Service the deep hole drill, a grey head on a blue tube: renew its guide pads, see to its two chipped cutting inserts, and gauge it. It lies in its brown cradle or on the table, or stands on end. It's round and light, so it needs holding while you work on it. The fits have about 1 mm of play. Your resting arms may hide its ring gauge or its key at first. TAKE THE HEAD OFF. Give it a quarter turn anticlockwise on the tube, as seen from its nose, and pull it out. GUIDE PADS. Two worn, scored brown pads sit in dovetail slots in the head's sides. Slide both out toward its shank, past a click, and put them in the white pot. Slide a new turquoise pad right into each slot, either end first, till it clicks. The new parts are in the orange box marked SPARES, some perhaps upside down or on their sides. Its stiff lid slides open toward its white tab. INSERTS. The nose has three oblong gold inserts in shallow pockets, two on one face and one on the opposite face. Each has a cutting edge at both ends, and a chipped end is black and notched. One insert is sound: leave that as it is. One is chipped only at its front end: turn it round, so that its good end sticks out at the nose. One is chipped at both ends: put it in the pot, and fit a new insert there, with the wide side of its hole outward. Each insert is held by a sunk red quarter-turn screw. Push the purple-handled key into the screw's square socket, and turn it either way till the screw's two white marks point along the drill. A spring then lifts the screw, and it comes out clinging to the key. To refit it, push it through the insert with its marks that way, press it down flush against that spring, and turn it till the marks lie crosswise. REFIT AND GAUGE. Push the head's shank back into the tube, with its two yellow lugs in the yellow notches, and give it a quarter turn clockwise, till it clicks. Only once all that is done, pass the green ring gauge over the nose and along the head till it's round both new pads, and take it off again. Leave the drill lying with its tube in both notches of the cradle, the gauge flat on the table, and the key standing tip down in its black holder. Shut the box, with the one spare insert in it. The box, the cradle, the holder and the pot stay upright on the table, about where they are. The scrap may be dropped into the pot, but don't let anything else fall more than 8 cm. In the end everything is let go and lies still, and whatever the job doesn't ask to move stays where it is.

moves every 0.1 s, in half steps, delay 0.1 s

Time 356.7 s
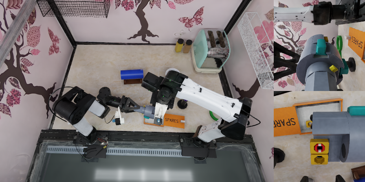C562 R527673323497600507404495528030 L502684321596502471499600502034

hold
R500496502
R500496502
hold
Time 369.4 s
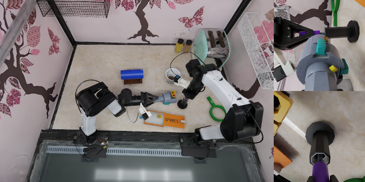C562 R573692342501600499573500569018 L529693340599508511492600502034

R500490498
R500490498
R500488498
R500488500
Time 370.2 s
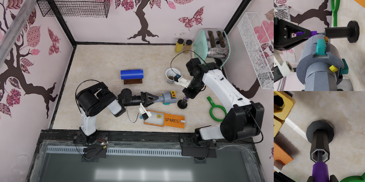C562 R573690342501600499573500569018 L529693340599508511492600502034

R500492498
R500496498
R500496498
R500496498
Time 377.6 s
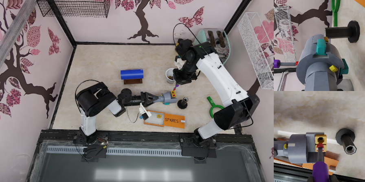C562 R555668349492600502599508511018 L528693340599507511492600502034

R500512500
R500512498498498498490
R502512498
R502508496
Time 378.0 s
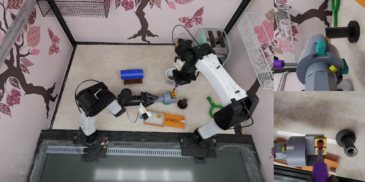C562 R555670350492600502599508511018 L528693340599507511492600502034

R500508496
R502508496
R500506496
R500504496
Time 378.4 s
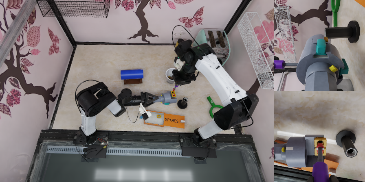C562 R554670350492600502599508511018 L528693340599507511492600502034

R500504496
R502504496
hold
hold
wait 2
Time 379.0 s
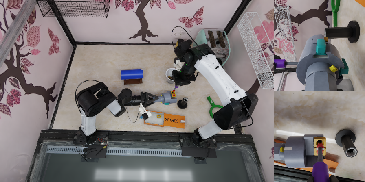C562 R555671349493600501599507511018 L528693340599507511492600502034

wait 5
R500500500
R500502500
R500504498
R500506498
R500506498
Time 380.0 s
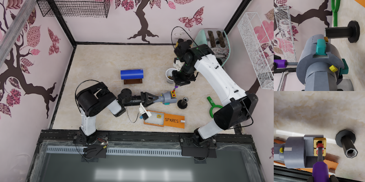C562 R555671349493600501599507512018 L528693340599507511492600502034

hold
R500502498
hold
hold
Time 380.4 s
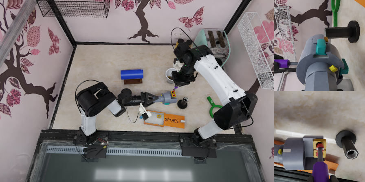C562 R555673349493600501599507512018 L528693340599507511492600502034

R500496498
R500494498
R500494498
R500494498
R500496498
hold
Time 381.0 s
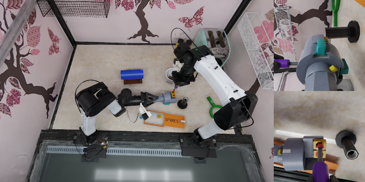C562 R555673349493600501599507512018 L528693340599507511492600502034

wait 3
R498500500
hold
R496494500500498498490
R496486502
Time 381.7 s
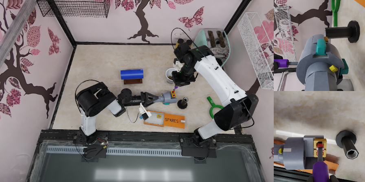C562 R554672349492600502599507512018 L528693340599507511492600502034

R498486502
R500488504
R502500502
R502508500
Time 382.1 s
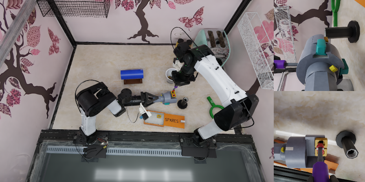C562 R554671349493600503599507513018 L528693340599507511492600502034

R502510500496500498490
R502510500
R500508502
R500508502
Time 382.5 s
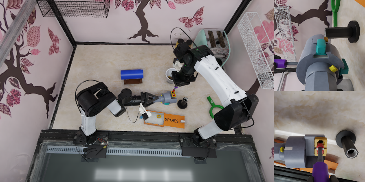C562 R554671349493600502599507513018 L528693340599507511492600502034

R500508502
R500508502
R500506502
R500506502
R500506502
R500506502
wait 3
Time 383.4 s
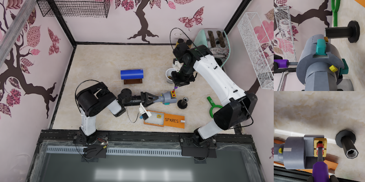C562 R554672349494600501599506513018 L528693340599507511492600502034

hold
R500496500502500502490
R502492498504500502490
R500494498
R500494498
R500496498
R500496498
R500498496
R500498498
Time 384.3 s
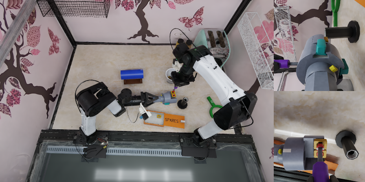C562 R554673349494600501599506513018 L528693340599507511492600502034

R500496496
R500494496
R502494496
R502492496
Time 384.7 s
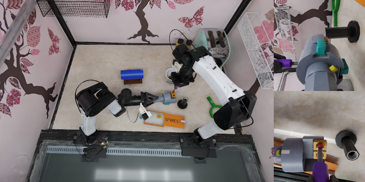C562 R554674349494600500599506513018 L528693340599507511492600502034

R500492496
R502490494
R500494496504500502490
R500498498502500500490
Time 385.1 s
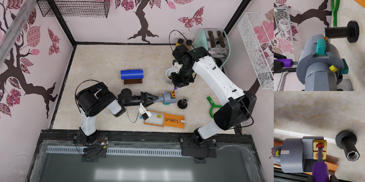C562 R554675349494600500599506513018 L528693340599508511492600501034

R500496498
R500496498
R500496498
R500496498
R500496498
R500496498
R500496498
R500496498
R500496498
R502496498
R502496498
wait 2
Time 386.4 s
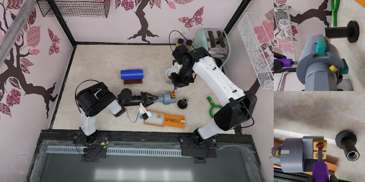C562 R554675349494600501599506514018 L528693340599508511492600502034

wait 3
R500502500
R500504500
R500508500
R500510500
R500512500
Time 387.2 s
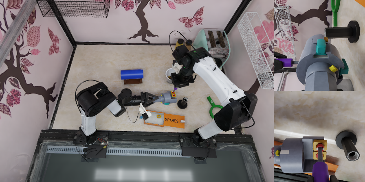C562 R554675349494600501599506514018 L528693340599507511492600502034

R498512502
R498512502
R498512502
R498514502
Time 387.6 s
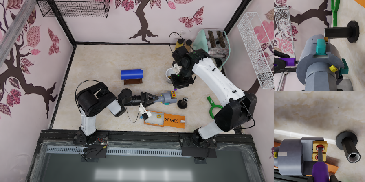C562 R554677348494600501599506514018 L528693340599508511492600501034

R498516504
R498514502 L500496502
R498512502 L500494502
R498508502 L502492500
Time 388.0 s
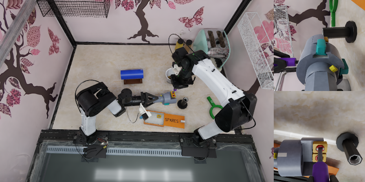C562 R554678349494600501599506514018 L528694340599509511491600500034

R498506502 L502490500
R498506502 L502490500
R498506502 L500492500
R498506502 L502490500
R498506500 L502492500
R500506500 L502492500
R500504500 L502492500
R500504500 L500492500
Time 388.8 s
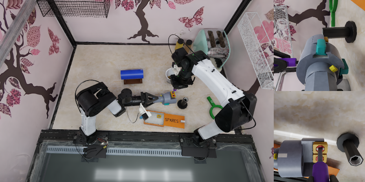C562 R554679349494600502599506513018 L528694340599509511491600500034

R500504500 L500492500
R500504500 L502492500
L502492500
L502492500
L500492500
L500492500
L500492500
L502492500
L502492500
L502492500
R502502500496526502490 L500492500
R502502500494552502490 L500492500
R500500500492590503490 L502492500
R500500500492618503490 L502492500
R500500500490638503490 L502490500
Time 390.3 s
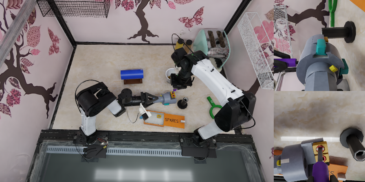C562 R553679348493600501599507488018 L528694339599510511490600500034

R502500500488648503490 L500490500
R502500500488652503490 L502490500
R502498500488654503490 L502490500
R504498500490638503490 L502490500
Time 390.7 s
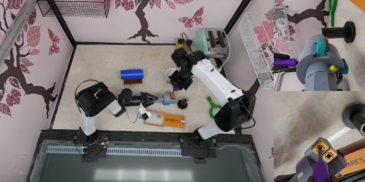C562 R552679348493600501568505427018 L528694339599510511490600500034

R504498498490622503490 L500490500
R504498498492582501490 L500490500
R502498498496550502490 L502490500
R502492498498526500490 L502490500
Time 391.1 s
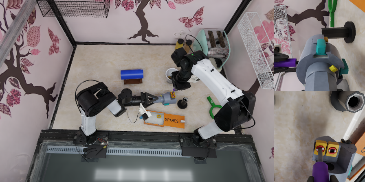C562 R552679349492600501522502402018 L528694339599510511490600500034

R502486500500514500490 L500490502
R504482500500508500490 L500490502
R504478500 L500490502
R504474500 L502490500
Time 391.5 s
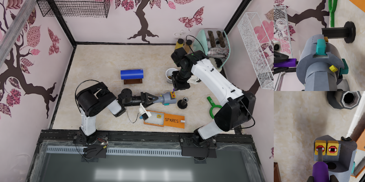C562 R552679349492600500514502401018 L528694339599509511491600500034

R504470500 L502492500
R504470500 L502494500
R504468500504502500490
R504464498
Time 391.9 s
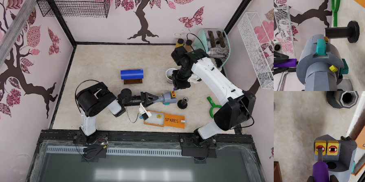C562 R552677349492600500514501401018 L528693339599507511492600502034

R504460498 L500504500
R506456498 L500506500
R506454496 L498512500
R506462496500500500490 L498518498494498506490
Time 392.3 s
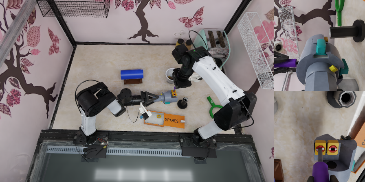C562 R552674349493600501513502401018 L529691340599504511495600504034

R504468496 L496524498493498508490
R504474494 L496528500491498509490
R505476492 L496528502491498509490
R505476492 L496528500491498509490
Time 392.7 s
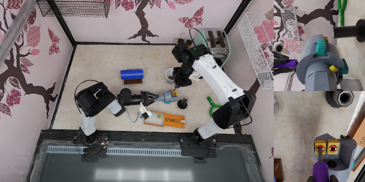C562 R552672349493600500513501401018 L529689340599503511497600506034

R506476494 L496528500491498509490
R506476494 L496528500491498509490
R504476494 L496526500491498509490
R504478494 L496526500491498509490
R504482494 L496524500491498507490
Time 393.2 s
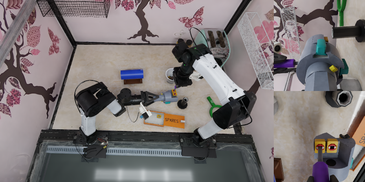C562 R552671349493600500513501401018 L529691340599505510495600504034

R502490496 L498510500
R502492498
R500492500 L500494502
R500494502 L500494500
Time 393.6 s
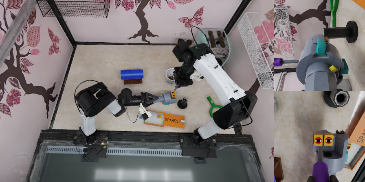C562 R553670348493600500513501401018 L528693340599509511491600501034

L500494500
L500494500
L500496500
hold
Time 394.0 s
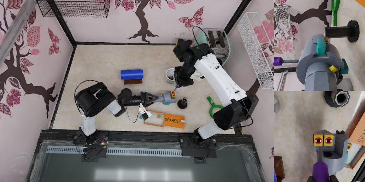C562 R553669348493600501513502401018 L528693340599508511492600502034

hold
L500504500
L500504500
hold
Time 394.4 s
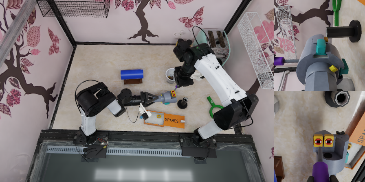C562 R553669348493600501513502401018 L528692340599507511493600502034

hold
R500494502
R500490500
R500484500
R502484496500500500490
R505492492500474498490 L500502500474500498490
R505500492500448496490 L500502500448498495490
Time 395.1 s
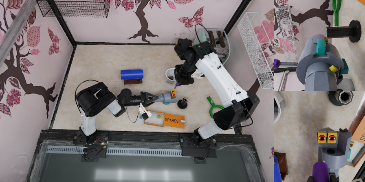C562 R552666349492600504515505401018 L528692340599507511493600501034

R505502492502410494490 L500502500408496490490
R503502492504382494490 L500502500381494486490
R502502494507364492490 L500502500361492485490
R500502494509352493490 L502502500351492482490
